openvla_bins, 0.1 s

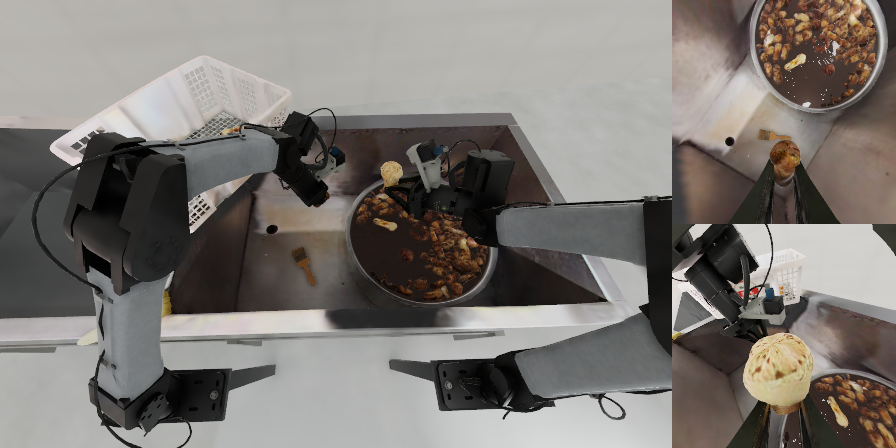R 129 -83 562, -78 -29 56, 61 -58 54, 28. L -42 -69 655, 36 31 88, 59 66 -47, 20. Camera 564, 1 -47 -88

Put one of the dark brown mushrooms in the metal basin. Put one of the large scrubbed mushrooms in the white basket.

128 128 128 128 128 128 72 142 139 144 133 134 133 50
